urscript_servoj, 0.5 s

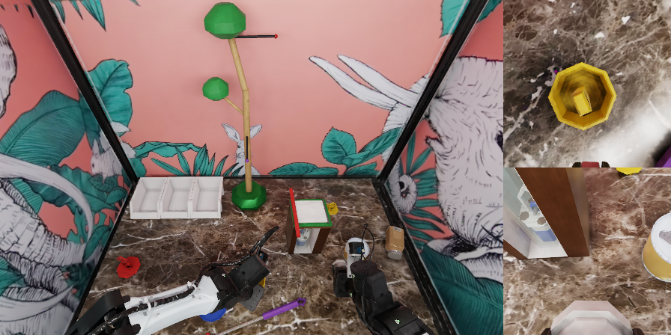R joints 22 44 28 -24 14 17, 260 -243 139, 77 5 -64, 0 -100 -8, 45. L joints -54 92 56 -31 -7 -18, 226 28 67, 32 -24 -92, -57 -82 2, 10. Camera -48 15 882, 70 1 -71, 0 -100 -1
servoj([0.3780, 0.7691, 0.4844, -0.4177, 0.2420, 0.3037]) # right
rq_move(129) # right
servoj([-0.9347, 1.6062, 0.9769, -0.5417, -0.1213, -0.3135]) # left
rq_move(226) # left

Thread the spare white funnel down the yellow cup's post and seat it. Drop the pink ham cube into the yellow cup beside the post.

servoj([0.4630, 0.8794, 0.4956, -0.1404, 0.2356, 0.1227]) # right
rq_move(255) # right
servoj([-0.9383, 1.6163, 1.0091, -0.5160, -0.1868, -0.3451]) # left
rq_move(231) # left
